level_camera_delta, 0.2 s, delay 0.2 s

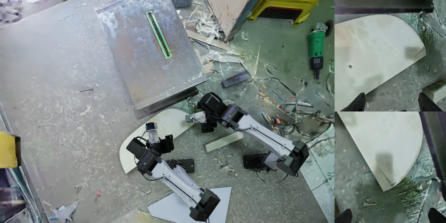R 156 955 59, -38 92 -5, -11 1 99, 94. L -7 943 -34, 33 84 43, 88 -44 19, 67. Camera 1072, 0 100 10, 100 0 0

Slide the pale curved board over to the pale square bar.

R487502503501501497501 L452498479479467488501
